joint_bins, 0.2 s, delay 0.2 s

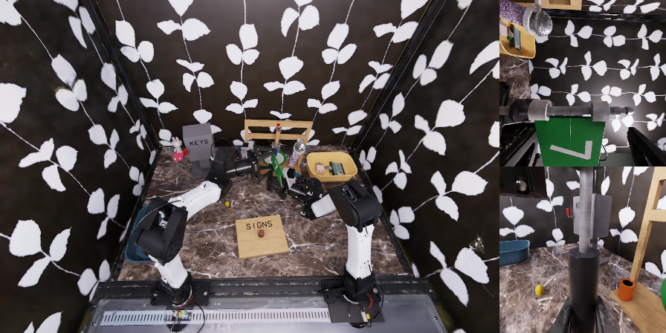R joints 20 121 46 80 -45 4, 403 -34 143, 42 90 7, 91 -42 0, 22. L joints -27 97 65 35 47 -93, 375 -25 306, 27 -96 3, 2 4 100, 92. Camera -131 74 873, 64 -2 -77, -1 -100 1

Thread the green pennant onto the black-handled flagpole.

128 128 128 128 128 128 24 128 129 126 130 128 128 248
